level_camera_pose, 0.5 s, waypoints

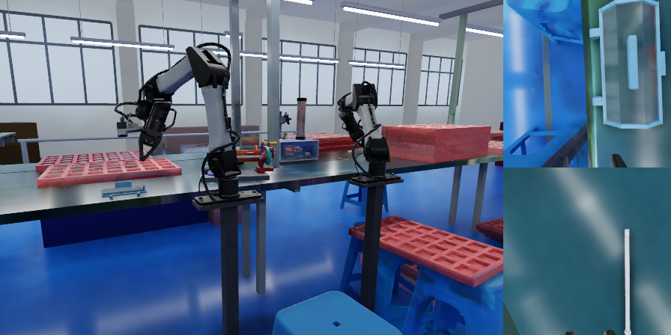R 595 191 1695, 52 85 11, -11 19 -97, 18. L -365 158 1050, -27 88 -39, -39 27 88, 25. Camera 288, 0 18 98, 100 0 0
R649548674552585511489519403018 L409540513473588461461527588025

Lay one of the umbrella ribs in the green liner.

R652555669553585501488509401019 L401538515461585465458518589024
